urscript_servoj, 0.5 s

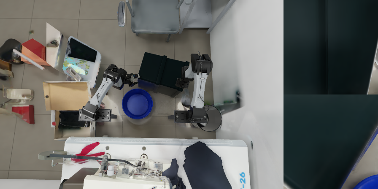R joints 158 196 91 60 39 32, -339 -52 374, -26 80 -55, 95 32 1, 61. L joints 178 161 59 10 3 14, -271 329 436, 3 6 -100, 26 96 6, 0. Camera 18 -6 1705, -16 0 -99, -2 100 0
servoj([2.7490, 3.4198, 1.5886, 1.0454, 0.6839, 0.5547]) # right
rq_move(87) # right
servoj([3.1097, 2.8073, 1.0356, 0.1703, 0.0553, 0.2393]) # left
rq_move(255) # left

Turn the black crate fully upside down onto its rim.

servoj([2.7598, 3.4119, 1.5859, 1.0360, 0.6749, 0.5554]) # right
rq_move(84) # right
servoj([3.1063, 2.7794, 1.0163, 0.1693, 0.0280, 0.2350]) # left
